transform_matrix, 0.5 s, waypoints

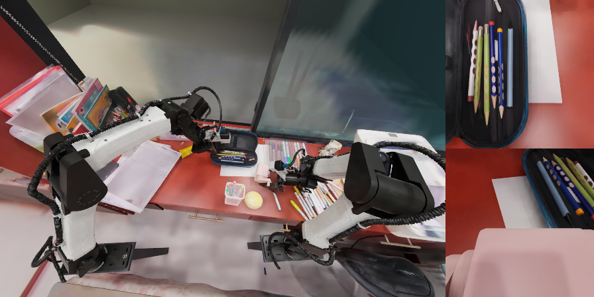R 262 -273 39, 31 86 -40, 94 -33 1, 75. L 339 -60 139, -4 -56 -83, -99 14 -5, 16. Camera 17 -62 637, 55 -6 -83, -5 -100 4
right matrix: 0.124 0.944 0.306 0.262 0.379 -0.330 0.864 -0.273 0.917 0.009 -0.399 0.039; gripper: 0.075
left matrix: -0.146 -0.988 -0.042 0.339 -0.816 0.145 -0.559 -0.060 0.559 -0.047 -0.828 0.139; gripper: 0.016

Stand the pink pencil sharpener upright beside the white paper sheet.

right matrix: 0.122 0.940 0.317 0.257 0.328 -0.340 0.881 -0.269 0.937 -0.003 -0.350 0.032; gripper: 0.062
